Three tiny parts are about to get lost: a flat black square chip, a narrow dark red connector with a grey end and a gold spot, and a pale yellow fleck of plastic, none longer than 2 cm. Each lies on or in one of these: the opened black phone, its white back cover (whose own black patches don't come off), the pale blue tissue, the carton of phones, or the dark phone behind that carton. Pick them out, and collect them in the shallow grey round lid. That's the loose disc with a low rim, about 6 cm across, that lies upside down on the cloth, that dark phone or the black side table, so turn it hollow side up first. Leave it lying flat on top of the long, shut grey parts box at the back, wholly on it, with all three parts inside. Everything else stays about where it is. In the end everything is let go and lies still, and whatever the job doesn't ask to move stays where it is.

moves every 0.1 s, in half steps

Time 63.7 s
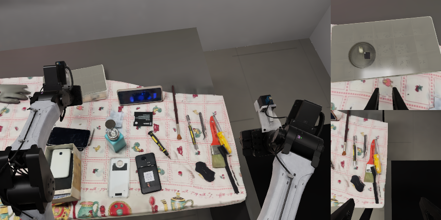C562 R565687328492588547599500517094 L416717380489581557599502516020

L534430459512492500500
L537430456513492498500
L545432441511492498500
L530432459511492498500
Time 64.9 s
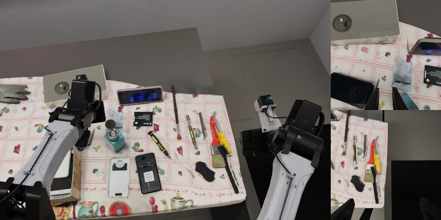C562 R565687328492588547599500517094 L439707359490583555598500517020

L533474429487486495500
L534478425483484495500
L540480414479484494500
L525476429485484495500
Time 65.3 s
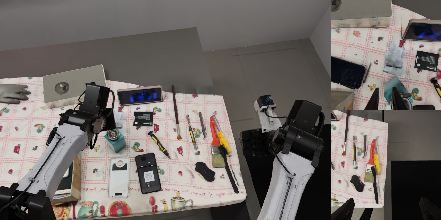C562 R565687328492588547599500517094 L447708351490588547598500520020

L529472430485486495500
L534476425483484495500
L546476419481484492500
L530468436489486494500
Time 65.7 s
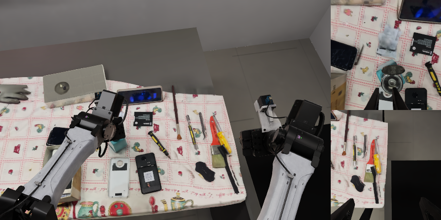C562 R565687328492588547599500517094 L455710341491592537598501522020

L529474440489484494500
L532480439487484494500
L539492430483482493500
L531488443487486494500
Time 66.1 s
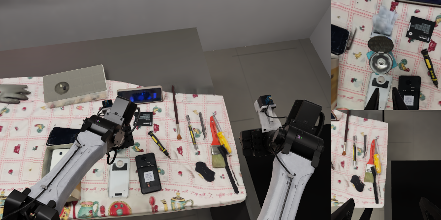C562 R565687328492588547599500517094 L462712334491595531597501525020

L531500441485486493500
L532512435481486492500
L538524426477484492500
L527522434479486494500
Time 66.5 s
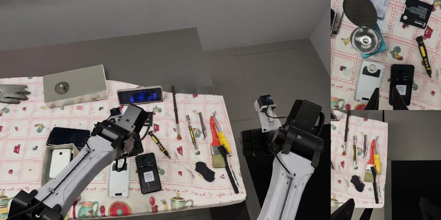C562 R565687328492588547599500517094 L469714327494597525596498528020

L529526432476486496500
L529532430474486495500
L535542421470484497500
L525534431474486499500
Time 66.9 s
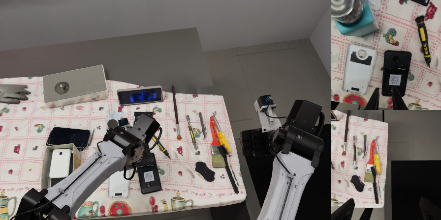C562 R565687328492588547599500517094 L476719320497598517595498531020

L524530437476486498500
L519524442478486498500
L514524444478486500500
L514522448480488500500
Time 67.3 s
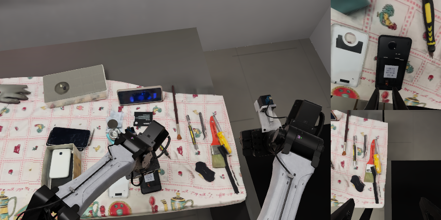C562 R565687328492588547599500517094 L481723314499599510594498534020

L511518451482490501500
L506512456484490501500
L503508464486490501500
L500508467487490502500
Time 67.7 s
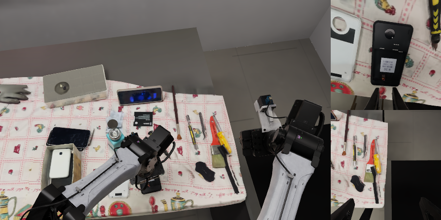C562 R565687328492588547599500517094 L485726310500600506594498535020

L498508467487492504500
L498510467487492504500
L498510467487492504500
L495506471487492504500
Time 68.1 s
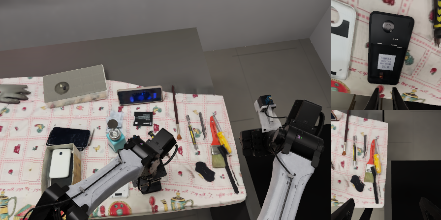C562 R565687328492588547599500517094 L486727308501600504593498536020

L493502474489494504500
L490500478489494504500
L488498479491494504500
L488498479491494504500
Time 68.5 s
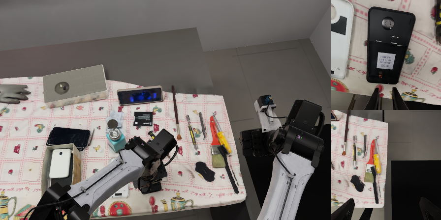C562 R565687328492588547599500517094 L487728308501600503593498537020

L488498479491494504500
L487498481491496504500
L489498484493496505500
L492496488
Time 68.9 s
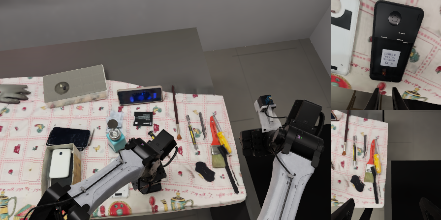C562 R565687328492588547599500517094 L486728306500600499592500539020

L495498495
hold
hold
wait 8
L501518504
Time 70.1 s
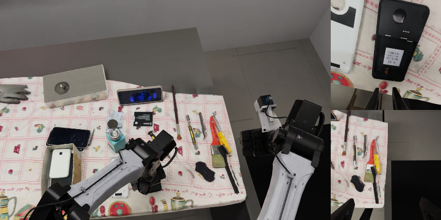C562 R565687328492588547599500517094 L485728305499600498592502539020

L501534506
L499546506
L501538506
L501538506
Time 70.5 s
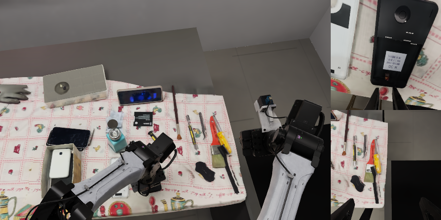C562 R565687328492588547599500517094 L485732305499600499592501539020

L502534509
L501536506
L499534506
L499528504
